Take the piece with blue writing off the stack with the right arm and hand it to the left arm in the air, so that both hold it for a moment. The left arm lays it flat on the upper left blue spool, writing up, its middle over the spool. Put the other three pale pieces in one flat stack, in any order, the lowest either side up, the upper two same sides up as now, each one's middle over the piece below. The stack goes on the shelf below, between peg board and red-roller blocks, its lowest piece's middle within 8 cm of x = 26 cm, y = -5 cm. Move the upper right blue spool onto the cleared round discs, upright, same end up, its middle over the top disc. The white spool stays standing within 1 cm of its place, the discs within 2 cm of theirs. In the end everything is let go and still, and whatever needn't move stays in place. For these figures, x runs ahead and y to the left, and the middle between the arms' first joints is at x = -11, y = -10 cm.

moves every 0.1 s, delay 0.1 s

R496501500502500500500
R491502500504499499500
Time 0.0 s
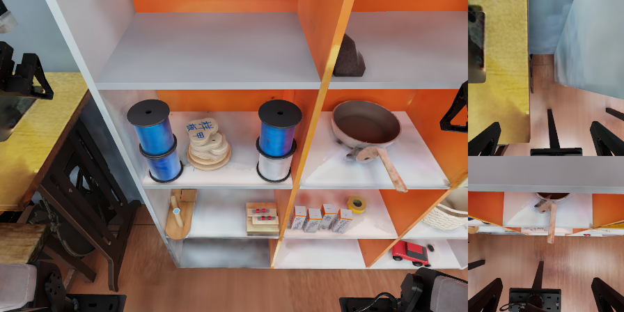C549 R582565327499588548600500501094 L405568346501590544600500500095

R482507502506498500500
R476510506509497500500
R471514510511498502500
R468515514512499502500
R474510516512501502500
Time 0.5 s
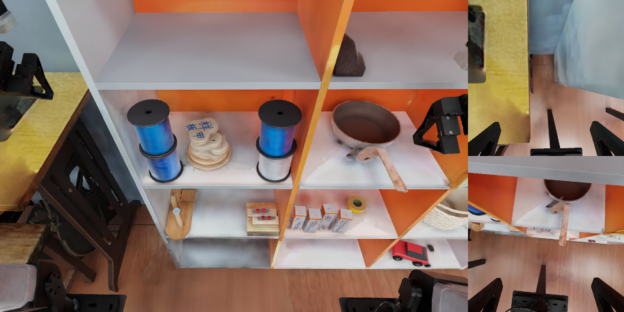C549 R572571326495585553600500510094 L405568346501590544600500500095

R475508518513503503500
R474509520514504504500
R468512520514502504500
R478505518512504504500
R479502519514505504500
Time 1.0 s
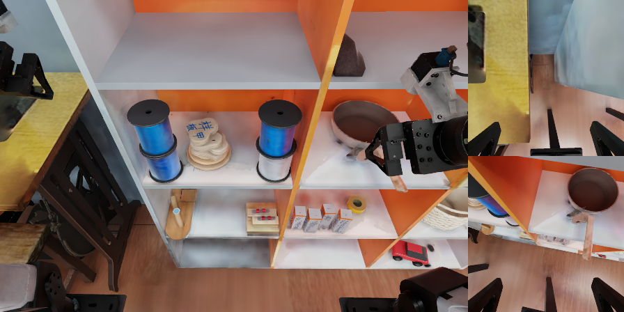C549 R556580327487579560598501520094 L405568346501590544600500500095

R475504520515505505500
R465510518515501505500
R475504517513503505500
R476502518513504505500
R472504519514503505500
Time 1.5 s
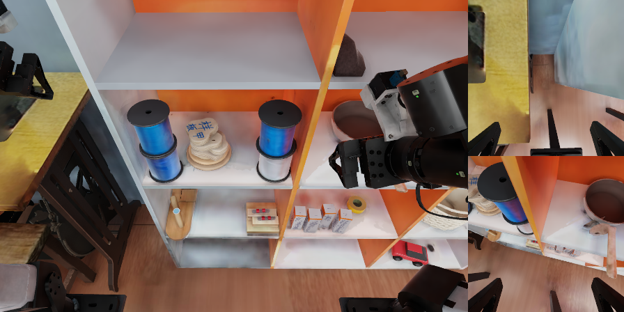C549 R546585330483572567597502523094 L405568346501590544600500500095

R464511518513500504500
R471509517511501504500
R470506518512502505500
R467506517514501506500
R461510516514499505500
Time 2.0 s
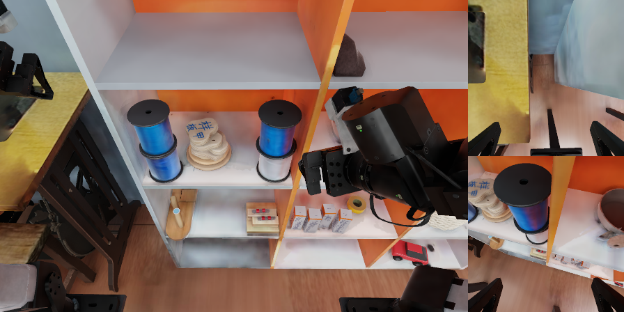C549 R535593333480567572596500527094 L405568346501590544600500500095

R469506515513500506500
R468503516513500506500
R465502516515499507500
R459506516515498506500
R469503514513499506500
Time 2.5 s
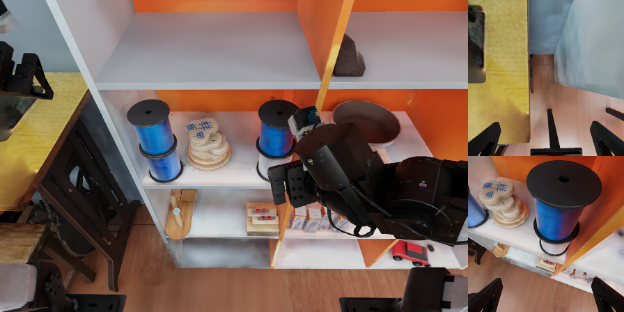C549 R521602336476559577595497532094 L405568346501590544600500500095

R468498516513499507500
R465496519515498508500
R458502520515497507500
R457503522514497507500
R456496525514497509500
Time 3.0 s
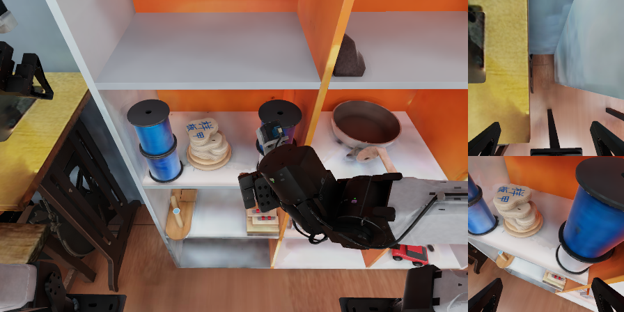C549 R508609341471551581593495536094 L405568346501590544600500500095

R455489527515497511500
R465482521513498511500
R466479526512498511500
R467481530510498510500
R467487531508498509500
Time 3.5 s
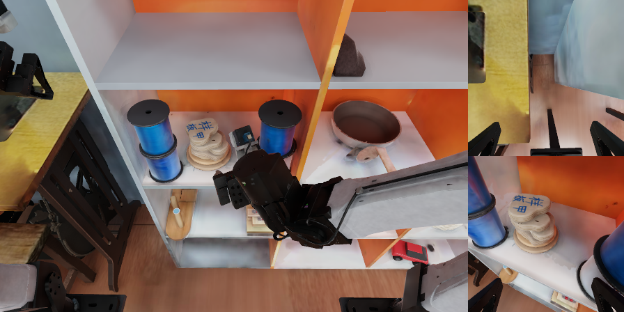C549 R494613349466542584592496539094 L405568346501590544600500500095

R471492529506498507500
R475491524505498506500
R477490521505498506500
R481491517504498505500
R485493515503499504500
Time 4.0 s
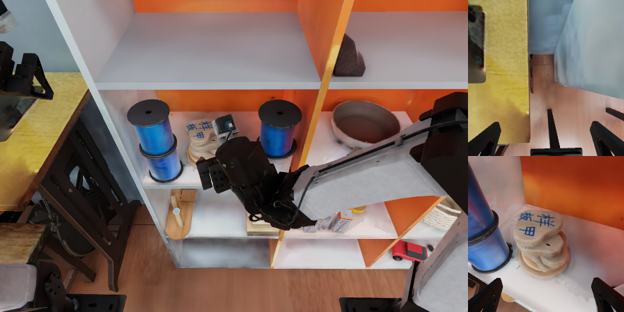C549 R487615358464539585592498540094 L405568346501590544600500500095

R488493513502499503500
R489493513502499503500
R491495512
R492497510501499501500
R492498509
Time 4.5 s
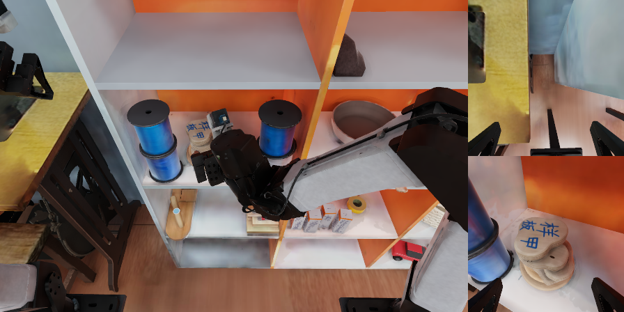C549 R484614361463538585591499540094 L405568346501590544600500500095

R492497510500499501500
R493498508
R495499506
R496500503
R497500502
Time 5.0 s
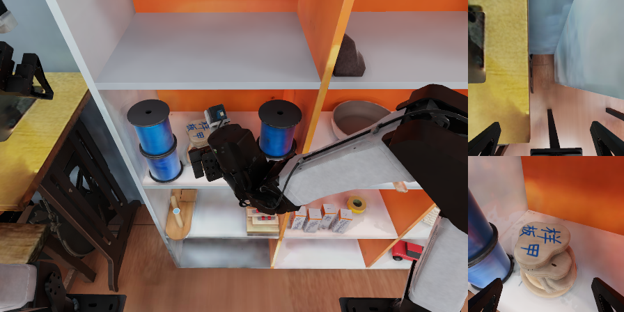C549 R483614364462538584591500541094 L405568346501590544600500500095

R497500503
R497499503
R497499503
R497499503
R497499503
R497499503
R497499503
R498498502
R498497501
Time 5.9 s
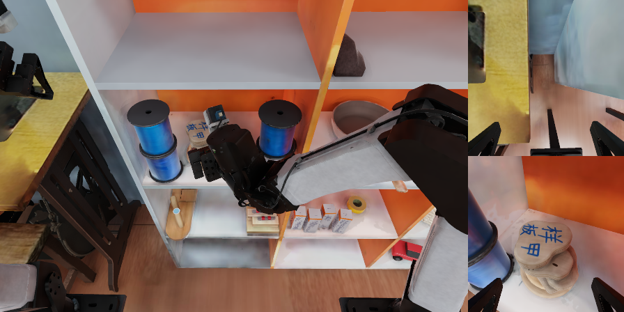C549 R482615364462539584591500541094 L405568346501590544600500500095

R499497501
R499497501
R499497501
R499497501
R499497501
R499497501
R499497501
R499497501
R499498500
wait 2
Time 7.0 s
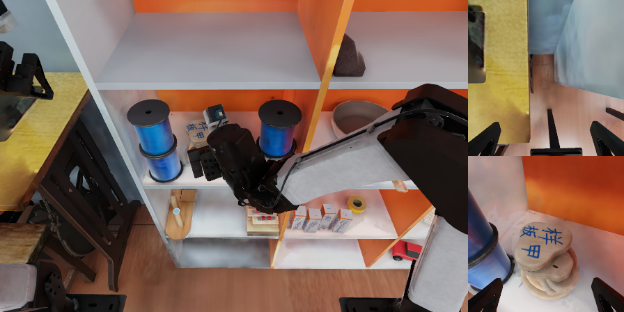C549 R482614364462538584591500541094 L405568346501590544600500500095

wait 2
R498499504
R496500508
R492501516
R490504521
R489506523
R490506521
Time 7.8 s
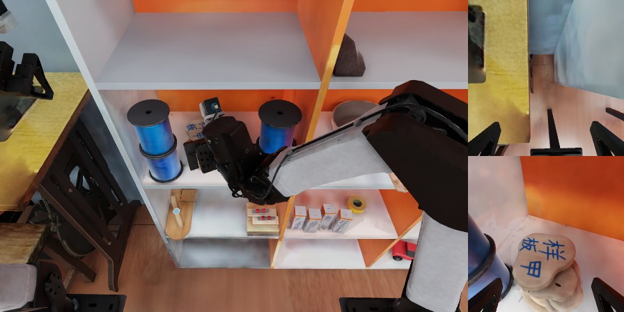C549 R479613370462537585591501541094 L405568346501590544600500500095

R494506513
R495507510498499498500
R496509508498499497500
R497509508498499497500
R498510507498499497500
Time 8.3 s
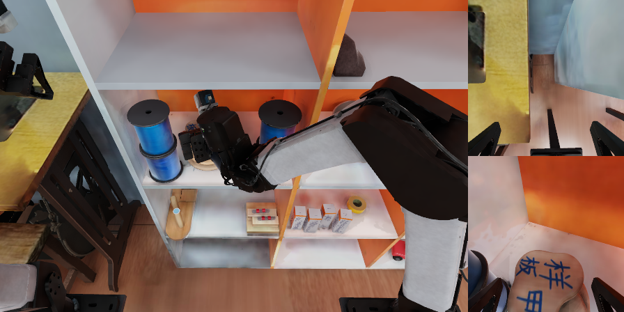C549 R475613377461535585591502541094 L405568346501590544600500500095

R499509506498499497500
R498508507498499497500
R498508505498499497500
R498508504498500497500
R499509503497500497500
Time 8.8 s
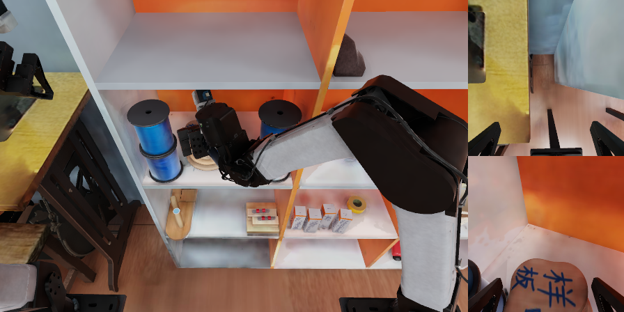C549 R474614379461535585591501541094 L405568346501590544600500500095

R500509502497500498500
R501508501497500498500
R502508500498500498500
R502508499498500498500
R502508499498500498500
R502508499498500498500
R502508499498500498500
R502508499498500498500
R502507499498500498500
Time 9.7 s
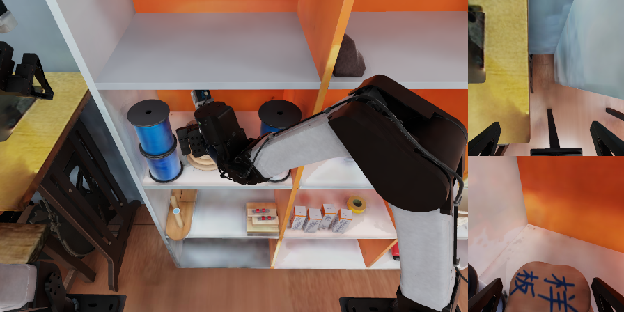C549 R473614380461536585591501541094 L405568346501590544600500500095

R501506499
R501504499
R501502499
hold
hold
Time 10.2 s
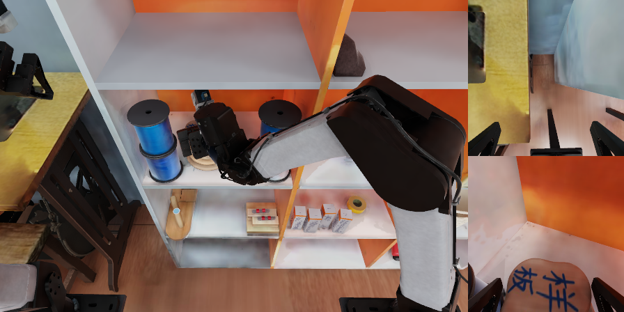C549 R474616380462537584591500541094 L405568346501590544600500500095

R500501499499500499460
R500501499499500500460
R500501499500500500460
R500501499500500500460
R500501500500500500460
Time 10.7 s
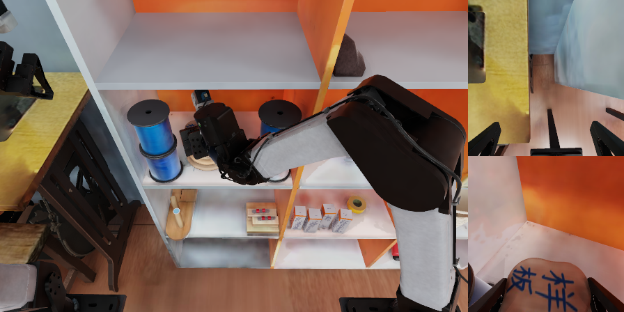C549 R474616380462538584591500541082 L405568346501590544600500500095

R501494499501500501490 L506498496502501498500
R503487498503500502490 L511497492504501496500
R505479494505501503490 L520498484506502493500
R507470489508501505490 L528498478508503490500
R510467482508501505490 L533500473508504486500
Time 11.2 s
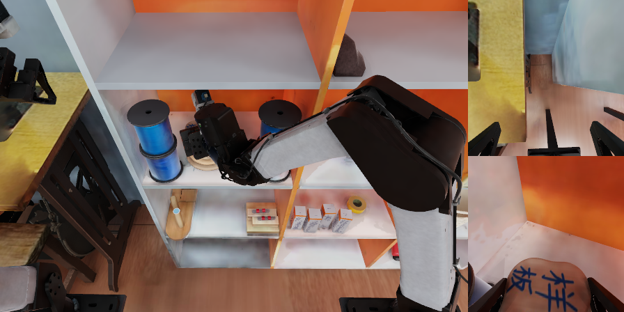C549 R474616380462537584591500541082 L408569343503589545600497498095

R510464478509501506490 L536501473508505484500
R506463479509501507490 L533502478507504484500
R508464473509501507490 L536503480507505482500
R513467467508501507490 L539504482506504480500
R514471471506501506490 L533502487505504482500
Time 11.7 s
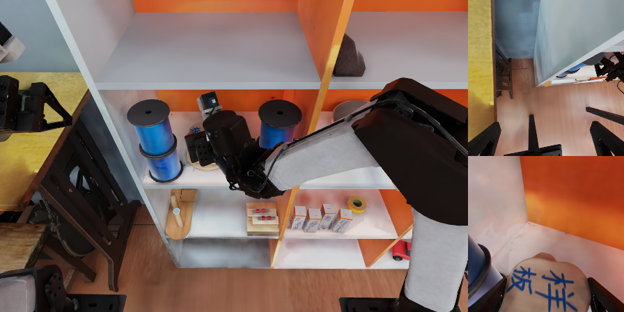C549 R479612372461533586591499542082 L420572332520583552598482492095

R512469469505498507490 L534501492505503480500
R512469466504496508490 L534501496505502478500
R510474470503496508490 L529501499503502481500
R507474469502492508490 L530498504502501479500
R506475467501489508490 L532496509502501477500
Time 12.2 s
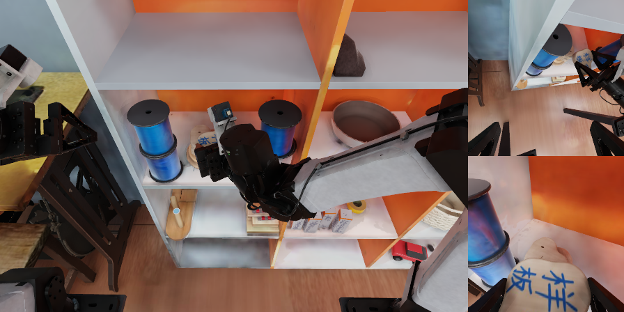C549 R484607360456531584589500546082 L432576327538575554592462488095

R508473464501484508490 L538499508500502474500
R507469465501480509490 L539497507499502472500
R504470463501476509490 L539494505498503471500
R504475461501474508490 L539493503497503471500
R504480456501472507490 L539493499496505472500
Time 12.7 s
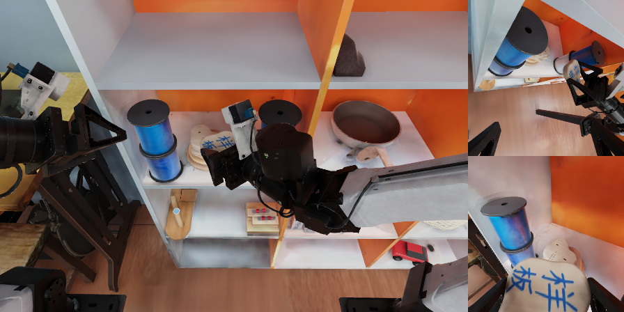C549 R488597348438526574578508562082 L445580329559563550577437488095

R504483452502471507490 L538492496495506472500
R503486451502472506490 L536492493493507473500
R503489452502472505490 L535492490492508474500
R502492457501475504490 L534492485491510475500
R502495461501478504490 L532492482490510476500
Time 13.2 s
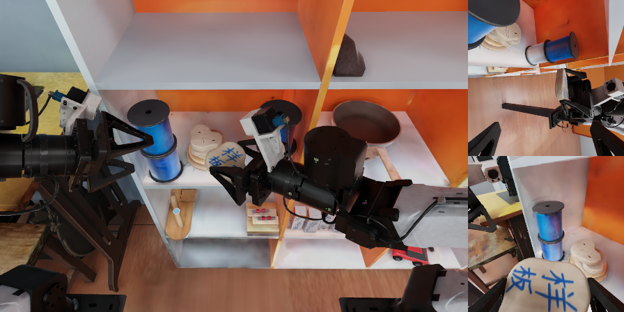C549 R492592333415519549552513584082 L460584325581546537552415493095

R501497468501483503490 L530493480489511478475
R501498475501487502490 L527493481489510480475
R502497484501492502490 L520491487493508485486
R502497489501495501490 L517491490495506488480
R502498492501497501490 L516491492496506490480
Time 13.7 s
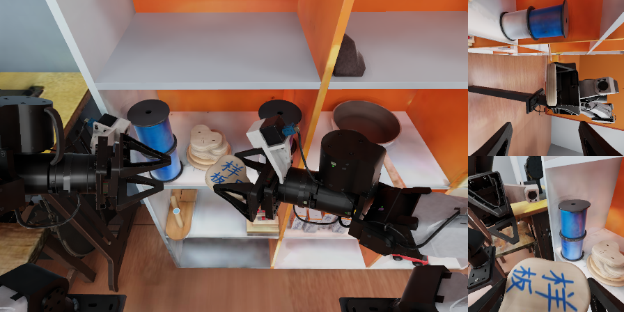C549 R492591326409518537539515591082 L468587319591534524535406502065

R503498494 L515494492496506491490
R503497495 L511494494497504493500
R503497495 L510495496498503494500
R503497495 L510495497499503495500
R503497496 L510497498499503495500
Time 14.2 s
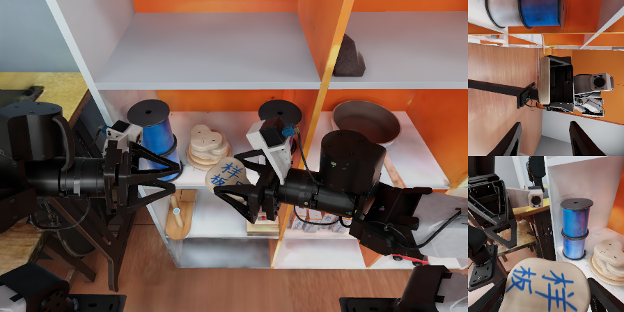C549 R492592325408518535538515591082 L473587317594529517528404506051

R503497495 L509497499499502496500
R503497496 L508497500500501497500
R503497495 L508496501501500497500
R503497496 L506496502
R503497496 L504497503
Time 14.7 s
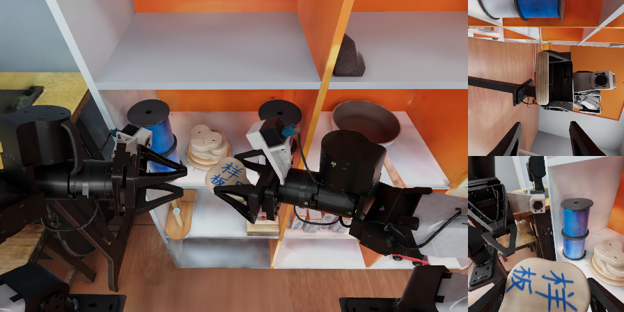C549 R492592325408518535538515591082 L476587316595526514525404507051

R503497496 L502496503
R503497495 L501496503
R503497496 L501497502
R502496496 L501497502
R501497497 L501497502
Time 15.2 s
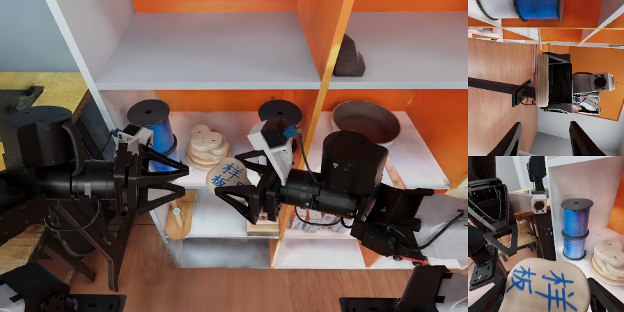C549 R492591325408518535538515591082 L476587316595526515525403508051

R501497497 L501497502
R501497497 L501497502
R501497497 L501497502
R501497497 L501497501
R501498498 L500498501
R501498498
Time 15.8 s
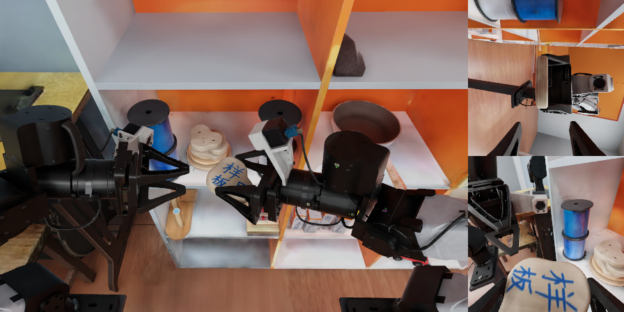C549 R492591324408517535538515591082 L476587316596525515524403507051

hold
hold
hold
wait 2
L503501500
L505502500
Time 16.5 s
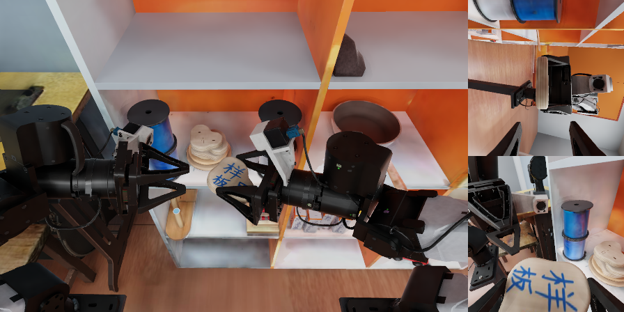C549 R492591324408517535538515591082 L476587317596525516524403506051

L510504502
L514507504498499501500
L516507505
L514505506
L512502506
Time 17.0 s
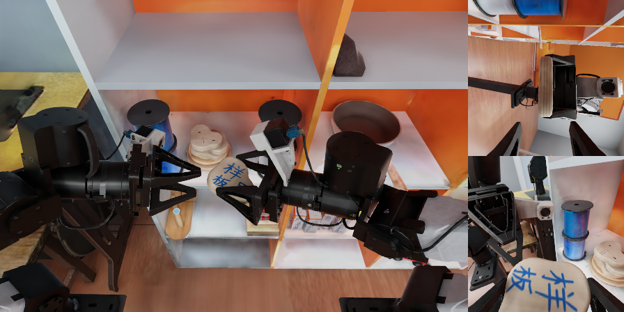C549 R492591324408517535538515591082 L482590317595527513526404509051

L507500506501497499500
L506499505
L506500504
L508501503
L507502503
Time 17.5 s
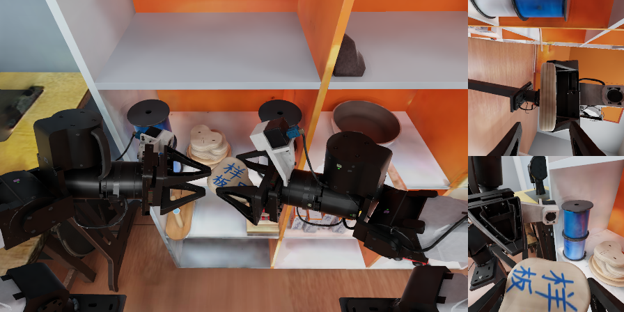C549 R492591324408517535538515591082 L485590318595527514526404509051

L506501503
L506500503
L504500502
L502500502
L501500502500499500460
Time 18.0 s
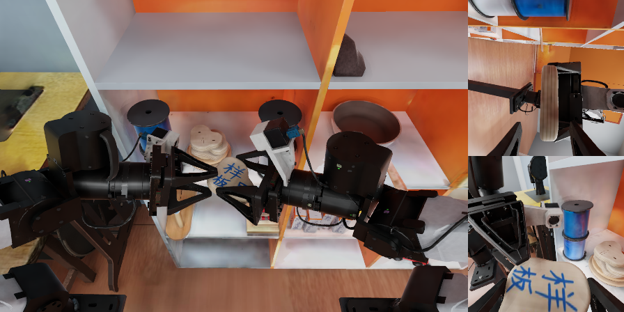C549 R492591324408517535538515591082 L487591318595527515526404509051

L501500501500499500460
L501500501500500500469
L500501501499500500484
L500501501499500500484
L500501501500499500484
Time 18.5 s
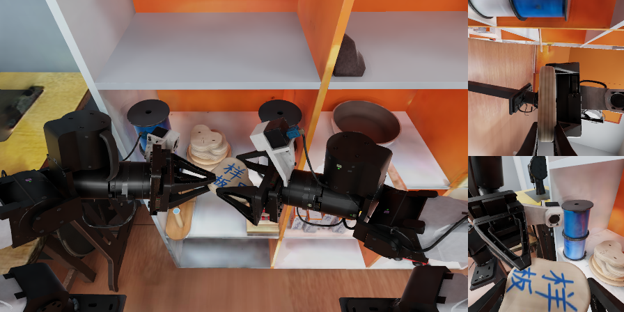C549 R493591324408517535538515592082 L487591318595526515525404508017

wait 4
R500499501501500500514
R500499501501500500513
R500499501501500500512
hold
R499503499
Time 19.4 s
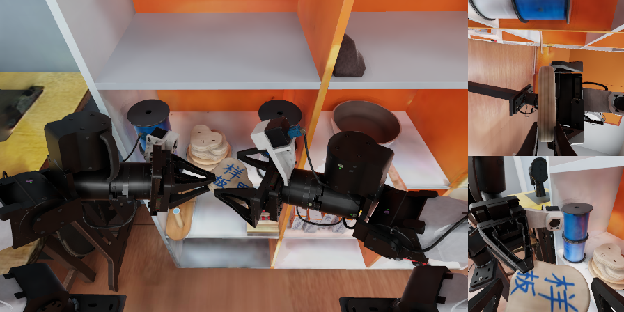C549 R492590324408515535537513592093 L487592319595526516525404509017

R499504499
R502502500
R504500500
R510498497
R516497495
R524501491498500498500 L500499502500499500490
R530507487496499497500 L500499504501497500490
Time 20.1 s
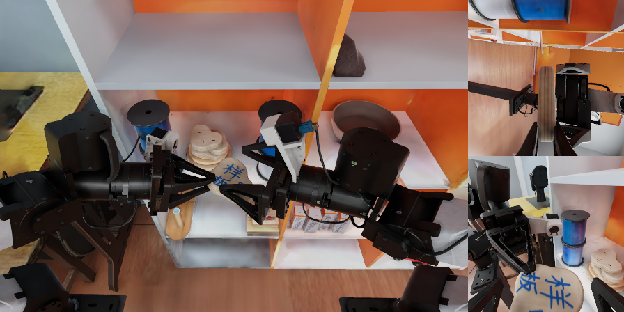C549 R496585324407511536537512592093 L487592319595526516525404509017

R533517484495500495500 L500499509502493500490
R533522484494501494500 L499499514503490500490
R527528488492506493500 L497498521505485500490
R522532494491510492500 L495499526506481500490
R514530503491517493500 L493499530506477500490
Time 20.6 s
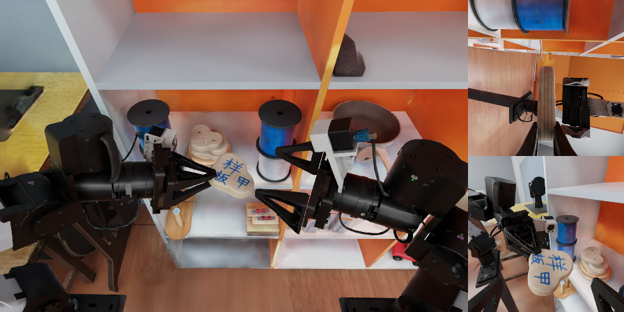C549 R509582319409506540540509591093 L487592322593527525526404509017

R509530512492522494500 L491499534507474500490
R507534519492527493500 L487496537508471499490
R509537526492532491500 L485494537508470498490
R511532528494534493500 L481492536508469497490
R514524528497536495500 L478490534508468496490
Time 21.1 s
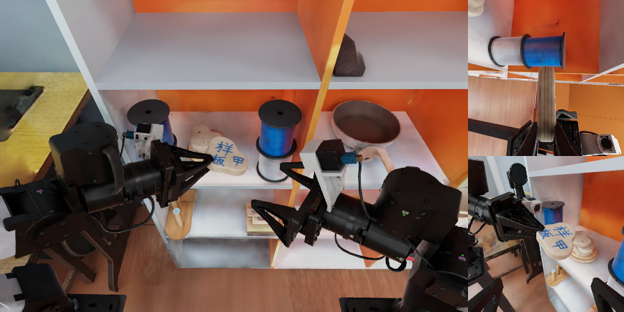C549 R509591319419516557558510581093 L485592332582526551525404508017

R517513528501536498500 L474489532508468495490
R517505527503536501500 L472488530508468495490
R516502526503536502500 L469487527507468494490
R514500524503535503500 L467486524507468493490
R512497523504535504500 L464487520506468492490
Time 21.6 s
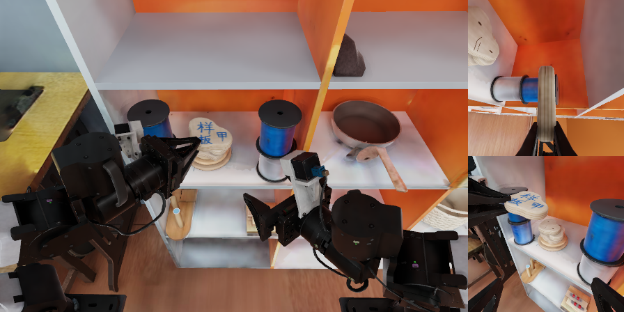C549 R510600326445522581583503555093 L478590341560517578520402506017

R510493522505534505500 L462489518506468492490
R509494519506534505496 L460490514505468491490
R509498517505533503500 L459491511505468491490
R509501516505533502495 L460492507504470491490
R509503515505532501500 L461493505504471491490
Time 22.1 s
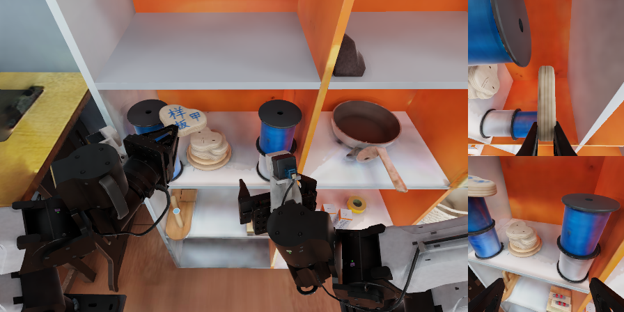C549 R509603333478519596597500522090 L467586345532507595510401504017

R512505515504532500500 L465495503503475492490
R515508514504531498500 L468497501503478494490
R518508516503528496500 L474499500502483495490
R522509516503524494500 L480500500501487497490
R524508511503518493500 L486502500500491498490
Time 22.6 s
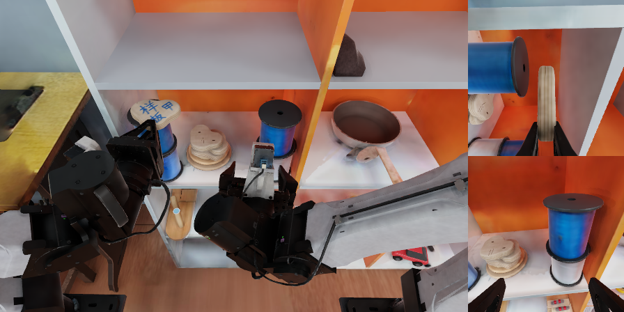C549 R507605341513518598599506486088 L457583346506500600500400500017

R522506508502512492500 L491503500499494499490
R518503506502508493500 L495504500499497500490
R515501508502507493500 L497504500
R512500508502506493500 L498504500
R509500506502505493500 L497504500
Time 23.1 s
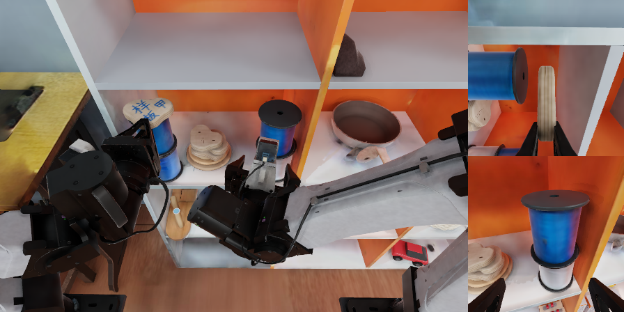C549 R512607344522518596597505477088 L456583346503500600499400500017

R507500506502503494500 L497504500
R507500507502503494500 L498504500
R508501507502503494500 L498504500
R508502504501502493500 L498504500
R507502501501502493500 L497504500
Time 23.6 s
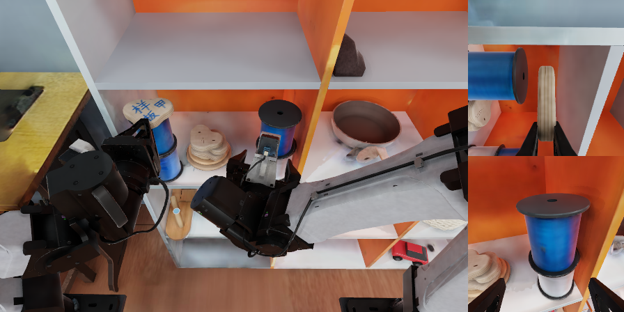C549 R512606347523516596597506475088 L456583346503500600499400500017

R507503499500502493500 L498504500
R507503499500502493500 L498504500
R508503499500502493500 L498504500
R508503499500502493500 L498504500
R508503499500502493500 L498504500
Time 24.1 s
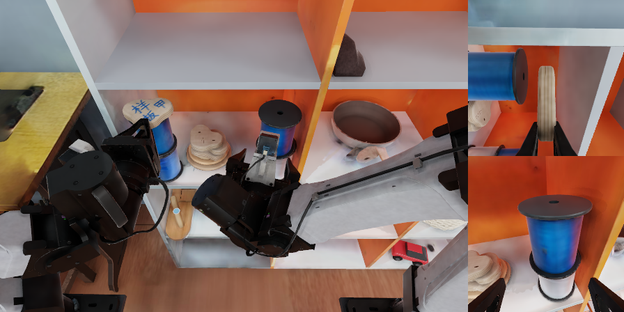C549 R512606347523516596597505476088 L456583346502500600498400500017

R508503499500502494500 L498504500
R508503498500503494500 L498504500
R508504498500503494500 L498504500
R508503499500503494500 L498504500
R507502499500502494500 L499504500
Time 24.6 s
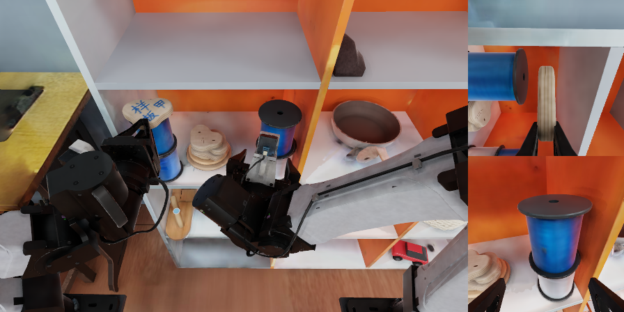C549 R512606347523516596597505476088 L455583346502500600498400500017

R507502499500502494500 L499503500
R508502499500503494500 L499502500
R508503499500503494500
R508503499500503494500
R507502499500502494500
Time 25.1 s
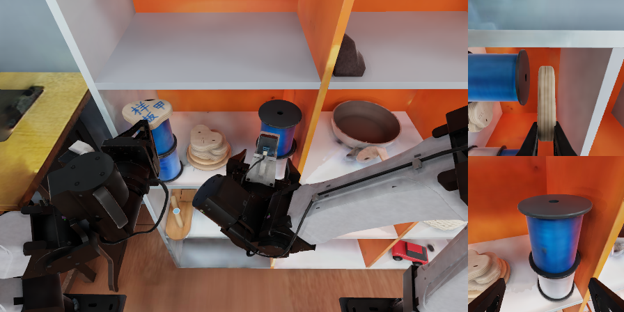C549 R512606347523516596597505476088 L455583346502500600499400500017

R508503499500502494500
R507502499500503494500
R508503499500503494500
R508503499500503494500
R507502499500502494500
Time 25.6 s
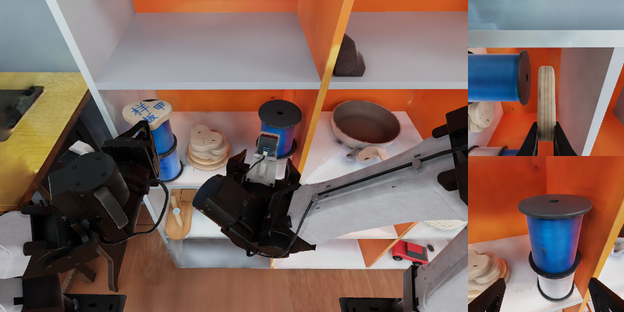C549 R512606347523516596597505476088 L455584346502501600500400501017

R507502499500502494500
R507502499500503494500
R508503499500503494500
R508503499500503494500
R507502499500502494500
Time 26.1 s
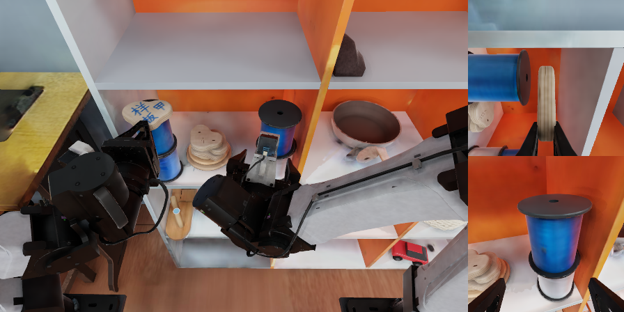C549 R512606347523516596597505476088 L455584346502501600500400501017

R507502499500502494500
R511505501500504491500 L500501502
R515508503500505488500 L499502505
R517511509499505488500 L498505508
R516513514499505489500 L497508511
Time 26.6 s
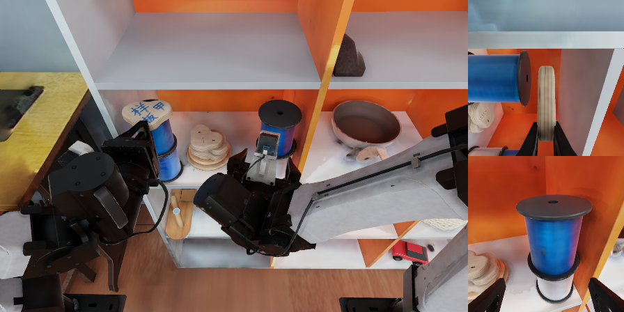C549 R513606348524515596597503475088 L455584346501501600500400501017

R514511517499504491500 L498509512
R510509519498503493500 L500507511501503499490
R508508518498501494500 L502504509502503498490
R507508518498500495500 L504502507502503497490
R507509517498500495500 L505500505502503497490
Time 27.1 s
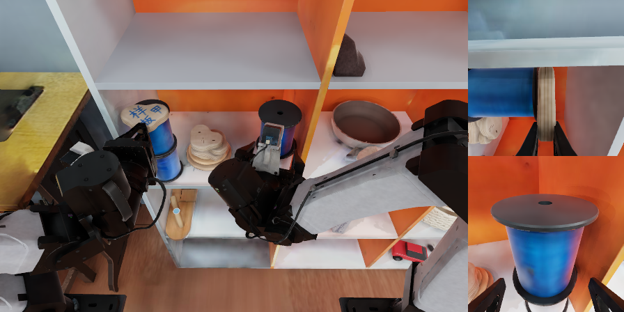C549 R517608356529514595596499471088 L452589350499502600502400502017

R506509517498500495500 L504500504502503498490
R505509516497500496500 L503500503
R505509515497500496500 L503499502
R504508511497500496500 L503499502
R502507509498500496500 L503499502
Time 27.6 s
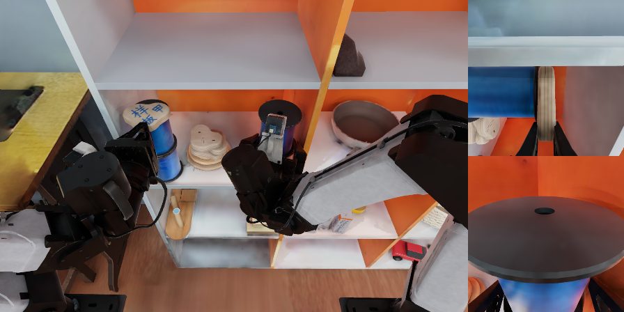C549 R519609362529515594596499471088 L452589351501501600500400501017

R500507505498500496500 L502499502
R500507503498500496500 L502499502
R501507502498500496460 L502499502501501500540
R501506501498501497460 L502499502501501500540
R502507501498501496460 L502499502500501500540
